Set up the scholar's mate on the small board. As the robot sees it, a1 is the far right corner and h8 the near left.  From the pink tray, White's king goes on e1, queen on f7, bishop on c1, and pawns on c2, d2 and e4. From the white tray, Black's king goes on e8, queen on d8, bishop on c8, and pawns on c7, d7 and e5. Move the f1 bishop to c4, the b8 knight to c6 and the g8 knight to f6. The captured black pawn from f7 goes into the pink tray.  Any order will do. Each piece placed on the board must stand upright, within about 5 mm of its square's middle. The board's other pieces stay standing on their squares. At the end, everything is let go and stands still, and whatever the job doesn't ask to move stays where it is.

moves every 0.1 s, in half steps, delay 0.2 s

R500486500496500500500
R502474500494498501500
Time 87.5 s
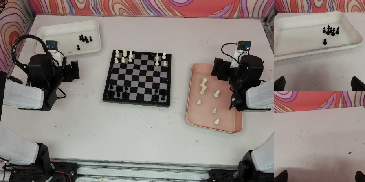C557 R588660387510537592599505488091 L432659388499543590600501500091

R494446500490496501500
R484422499488494503500
R461434491482492502494
R442464479474492504494
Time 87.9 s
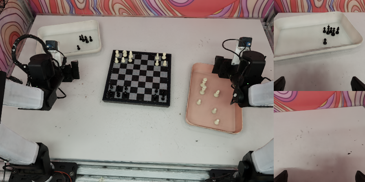C557 R588656388509540591599505488091 L432659388499543590600501500091

R420506469465490505489
R417526465463494505492
R421522465467498505488
R424512468471500506492
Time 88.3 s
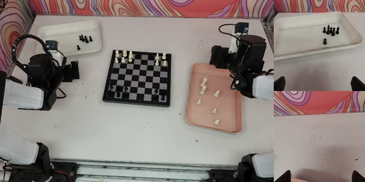C557 R578647387503547588600505494080 L432659388499543590600501500091

R426500470476502504488
R428496472476502504492
R428498472476502504488
R430504472474502504492
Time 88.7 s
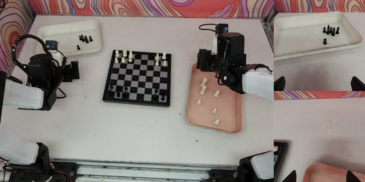C557 R564649384498559581600506499065 L432659388499543590600501500091

R430514470472502502488
R428522468470502500492
R429522466470502500488
R430520468470502500492
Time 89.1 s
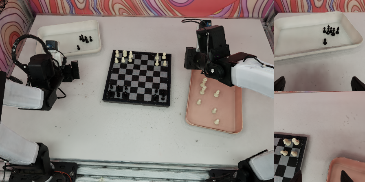C557 R550646381494566575600508502050 L432659388499543590600501500091

R430516468472502500488
R430516468472500498492
R431518466472500498488
R433518466470500498492
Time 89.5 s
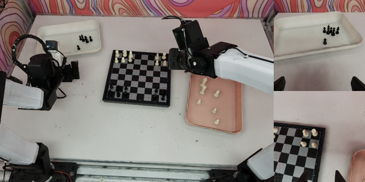C557 R536647379490575566599509504034 L432659388499543590600501500091

R433518464470500496491
R431518464470498496495
R429520460470496496500
R429522458468496495500
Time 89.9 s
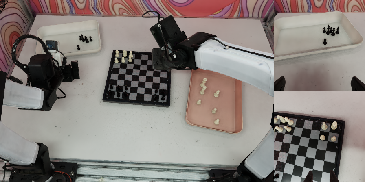C557 R522647376488581557599510506022 L432659388499543590600501500091

R429526458466496495500
R429530458466496493500
R434538454465496491500
R438542453465496489500
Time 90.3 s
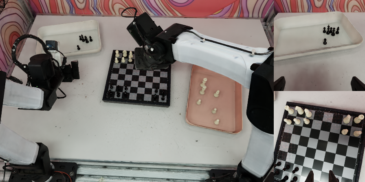C557 R508647374486587548599511509020 L432659388499543590600501500091

R463538459471498492500
R475542460471498490500
R485542463471498488500
R479542468473498488500
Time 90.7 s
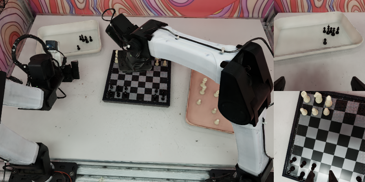C557 R497651371486592537599510511020 L432659388499543590600501500091

R483542466475498488500
R493540465477498488500
R503536468481500488500
R504534472483500489500
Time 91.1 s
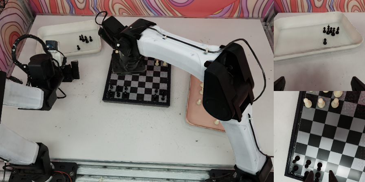C557 R493655370488595529599508512020 L432659388499543590600501500091

R504534474485500491500
R502532476485500491500
R502532476485500491500
R502528476487500491500
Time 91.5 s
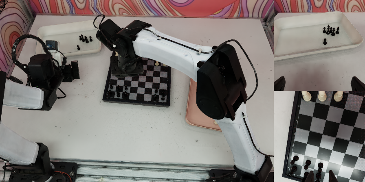C557 R492658370491596525599507511020 L432659388499543590600501500091

R504524476489498491500
R508518475491500491500
R508516477491500493500
R508516479491500493500
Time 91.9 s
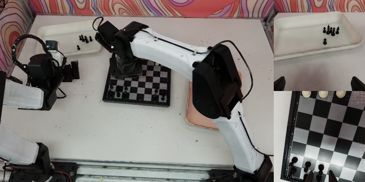C557 R491660369492597523599506511020 L432659388499543590600501500091

R508516479491500493500
R508514481493500493500
R505512486494500496500
R503506492
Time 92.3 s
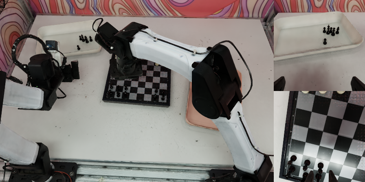C557 R492661368493597521599505512020 L432659388499543590600501500091

R502504496
R502504498
hold
hold
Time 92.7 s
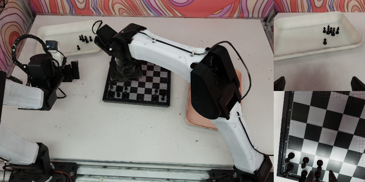C557 R492662367494598520599503511020 L432659388499543590600501500091

hold
R498502496
R495502490
R495504488
R493504487
R495506494500500500500
R496508502500500500500
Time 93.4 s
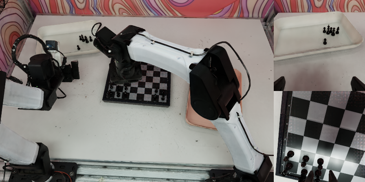C557 R492663365495598518599502512020 L432659388499543590600501500091

R498512504500502498500
R498518506
R496518506500502498500
R496512506500500498500
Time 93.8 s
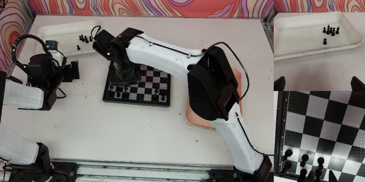C557 R492665364497598517599501511020 L432659388499543590600501500091

R495510508
R493508507502500498500
R493502507
R493496507
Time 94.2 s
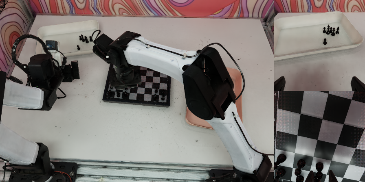C557 R492669363499599515599499511020 L432659388499543590600501500091

R495492508
R495490508
R495490508
R497492508
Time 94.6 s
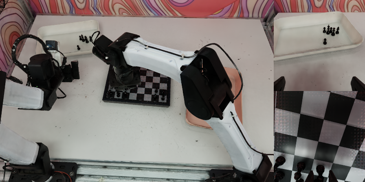C557 R492670364499599515599499511020 L432659388499543590600501500091

R498492506
R500496504
hold
hold
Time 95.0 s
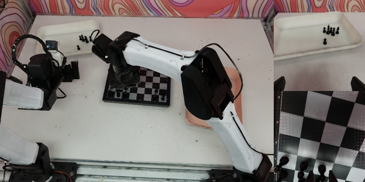C557 R491669364499599516599500511020 L432659388499543590600501500091

hold
hold
hold
hold
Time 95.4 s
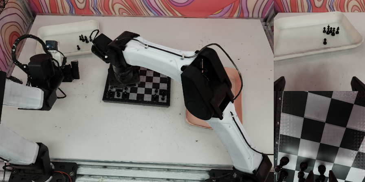C557 R491669364499599517599499511020 L432659388499543590600501500091

R500500500500500502480 L508496495496506500500
R500500500500500502480 L519492492490510501500
R500500500500500502494 L534490483482518501500
R500500500500500502494 L546482480476526502500
R500486500502500502494 L560488473469534505486
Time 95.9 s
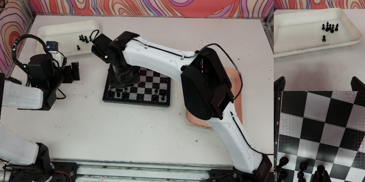C557 R491669364499599517599499511007 L433660387501547588600501499091

R502474500502500504494 L565500463463536507486
R504452498505500508494 L568512455457538510482
R506430499509502513494 L564518451455538512490
R527414490511504515494 L564514449457538514484
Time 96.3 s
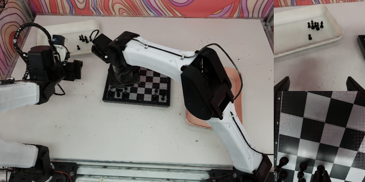C557 R491669364499599517599499511007 L441656384512557582599501484076

R541402487515506517494 L563512447459538515489
R560412481515508515494 L561512445460538517484
R566430479513510515494 L559510445460538519489
R572450482513510513494 L557514445460538521484
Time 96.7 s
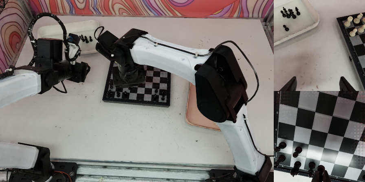C557 R496661360497598519599501511007 L451656379522572566594502466056

R576462484513512511494 L555518444460538523490
R576468484513510511494 L553520442460538525484
R572468482515510511494 L551518442462538527489
R574470482515510511494 L549516442463536529492
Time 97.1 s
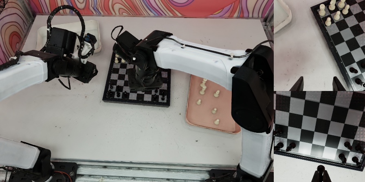C557 R509657354495598521600503507007 L461656374527583549586503449036

R574474482515510511494 L545516442465536531500
R574476482515510511494 L539516443467534533500
R574480482513508511494 L535516443467534535500
R574482482513508509494 L533518443469532540500
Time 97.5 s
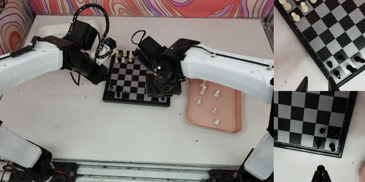C557 R522655347494597524600505502007 L472657368525592531574502433026

R576484480513508509494 L531518442471532540500
R576488478513506507494 L523522446473528540500
R576490476511504507494 L512524451475524536500
R574496476510504505494 L497520464482516529500
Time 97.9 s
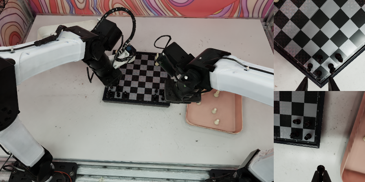C557 R535654342493596527600508497007 L482658362516597516561503420026

R572500476510502503494 L484512473486510521500
R547502484508500503494 L480504478491504515500
R539506487504500502494 L481500484493504511500
R535510491 L485502487493502511500
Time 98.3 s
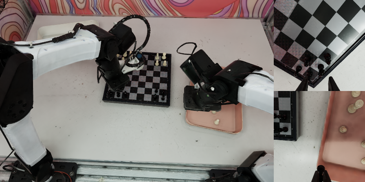C557 R547655337493595530599509493007 L485661359507599509554503416026

R537516487 L487500487493502509500
R529512488502498502494 L489502489495502508500
R514510495 L491504489496502506500
R506512500502496502494 L495504494
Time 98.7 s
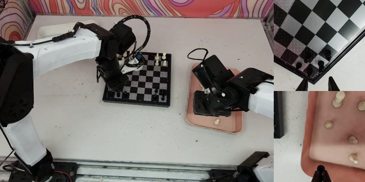C557 R554657334495595530599508490007 L484660358505600507554503416026

R504514500500496502494 L498504496
R504512502
R504514504500498504494
R504516502
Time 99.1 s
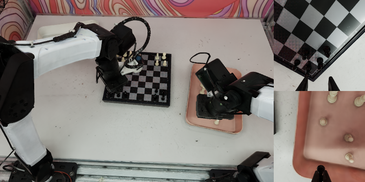C557 R556660332497596529599506491007 L483661357502600505553503415026

R502514504500498502494
R498510504
R498504506
R498502504
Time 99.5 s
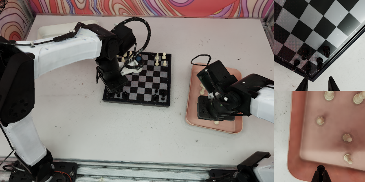C557 R558662332497596527599506490007 L483661357502600505553503415026

R498502504
R498502504
R498500504
hold
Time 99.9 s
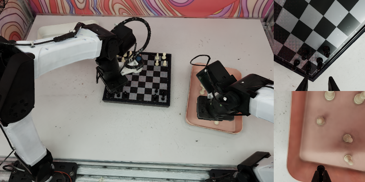C557 R557662332497596528599506491007 L483661357502600505553503415026

hold
hold
hold
hold
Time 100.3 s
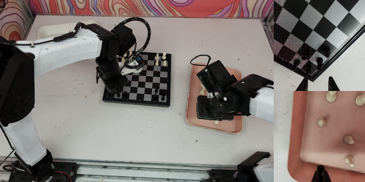C557 R557662333496596528599507491007 L483661357502600505553503415026

R502504502498500500494 L504510500498500502500
R504508502 L506520502
R502520502494500498494 L506532500496498506500
R500530500490500495494 L504538502494498505500
R500538500487500493494 L502530500496498506500
R500536498487500493494 L500520502
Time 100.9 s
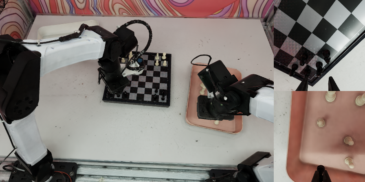C557 R558664333496596527599507491007 L483664357501600503552502415026

R500532500490500495494 L500508502
R500526500492500495494 L498506500
R500524500492500495494 L496508498498498502500
R500522498492500495494 L496508498
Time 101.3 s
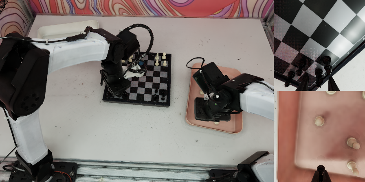C557 R558669333499598521600503491007 L484668358500600502552502415026

R500522498492500495494 L494508496
R500522498492500495494 L494506496
R502518496492500495494 L496502496
R502512496494500498494 L496502496
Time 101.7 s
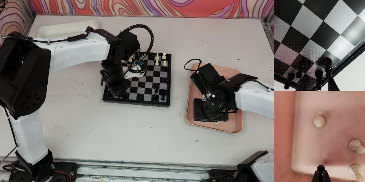C557 R557671333500598519600502491007 L484668358499600502552502415026

R502508496 L496502496
R502506494 L496502496
R502506494 L496502496
R502506494 L496502498
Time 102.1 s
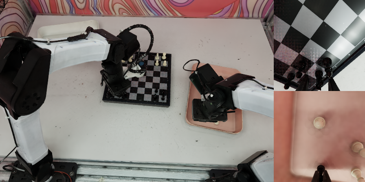C557 R557673334501598518600501491007 L484668358499600502552502415026

R502506494 L496502496
R502504494 L496502496
R502502496 L496502498
R502500496 L496502498
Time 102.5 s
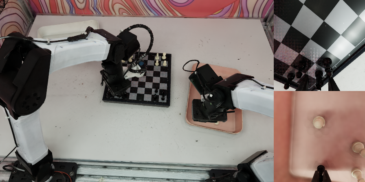C557 R557673333501599517600501491007 L484668358499600502553502415026

R502500496
R502500496
hold
hold
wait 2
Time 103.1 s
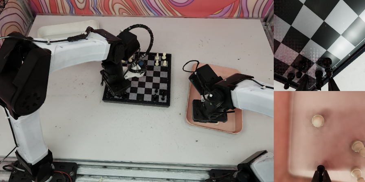C557 R558673333501599516600500491007 L484668358499600502553502415026

hold
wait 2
R498500502500500500514 L500500500500500500474
R498500502500500500513 L500500500500500500474
R500500502500500500510 L500500500500500500490
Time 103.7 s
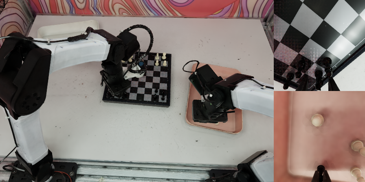C557 R558673333502599516600500491008 L484669358499600501553501415018

R498498502 L500500500500500500492
R498490502504500500500 L500490500502500500492
R498482502508500503500 L500482500504500498492
R498466502514500505500 L500468502506498495492
R500452504517502509500 L501454506511498491492
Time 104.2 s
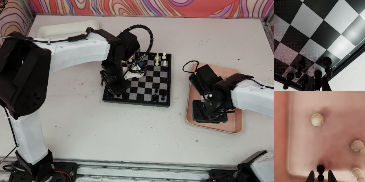C557 R558673333502599515600500491019 L484669357499600501553502415009

R513446511520494506500 L508438519513498489491
R525448516520484500500 L517428532515496487492
R544464530523472494500 L530438549513496489492
R553476541523464492500 L539448561513496491492
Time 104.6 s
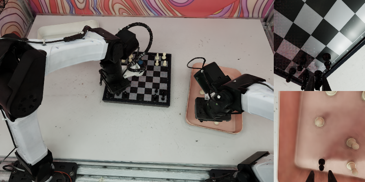C557 R558667333498597523600504492019 L483665357500600503553502415009

R541488536519468494500 L530468551509496493492
R526500530514466495500 L521500542500496500492
R514504527512468497500 L513512533
R512504529514472499500 L519512538498496502492
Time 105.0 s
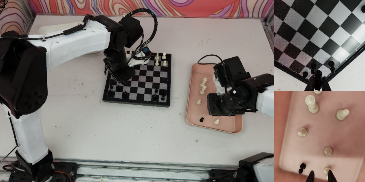C557 R567664337499595530600501502019 L489659364504600507553504416009

R512502529512478499500 L517504534
R502500522510484501500 L514502527500498498492
R495498518510488501500 L508500521
R493498515508492503500 L507504517500498500492
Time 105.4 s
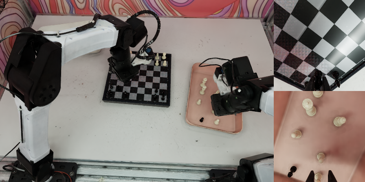C557 R571665340497595532599499513019 L491663368501600504554503416009

R493498513508496503500 L507504517
R495498512508498503500 L509506517500498500492
R495498512506498502500 L509504517
R495498510 L509498517
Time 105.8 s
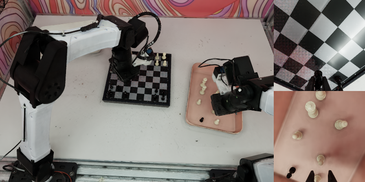C557 R570665340496595532599499517019 L491666369500600502554502416009

R497496508 L507492515
R498498504 L507488515
L507488515
L509488515
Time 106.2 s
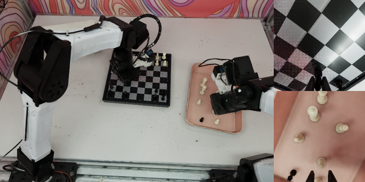C557 R570665342495594534598499518019 L491668369498600501554502416009

L509488515
L507490515
L503494510
L500498506
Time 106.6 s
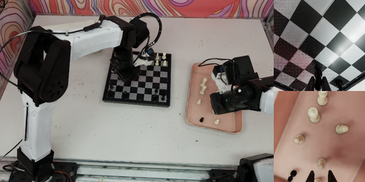C557 R570665342495594535598499518019 L492667370499600502554502416009

hold
hold
hold
hold
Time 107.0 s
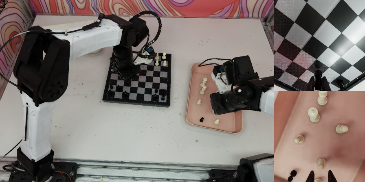C557 R570665342495594535598499518019 L492666371500600503555502416009

R502512498496500500500 L502504502
R502522498492500497500 L504510502498500500492
R502522498492500499500 L504510502
R502524500492500499500 L502508502
R502520502494500500500 L502504500
R502522504492500497500 L502502500
R502522504492500497500
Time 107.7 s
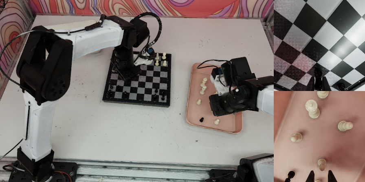C557 R570668341495595531598499518019 L492668371499600502555502416009

R502516504494500498500 L502504500
R502514504496500500500
R502514504496500500500
R502512504 L500504498
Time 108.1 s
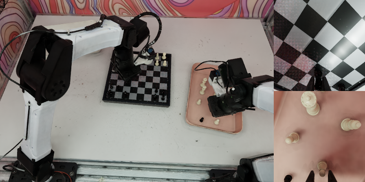C557 R570672341496596526598499518019 L492668371499600502555502416009

R502510502 L500504498
R502506502 L500504498
R502504502 L498504496
R502504500 L498502496
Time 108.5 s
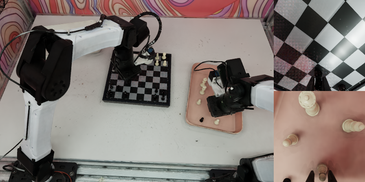C557 R570673341496597525598499518019 L492668371500600503555502416009

R502504500 L498504496
L496504496
L496504496
L498502496
